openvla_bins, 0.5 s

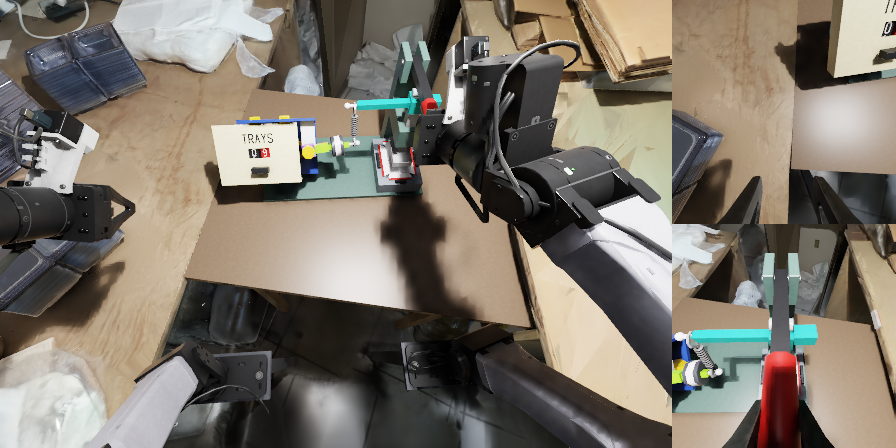R 153 -156 446, -6 -54 84, 100 -5 4, 24. L -324 -25 415, 3 -13 99, 100 8 -2, 38. Camera 599, 1 -41 -91

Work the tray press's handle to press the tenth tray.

128 143 155 158 128 127 0 128 128 128 128 128 128 104
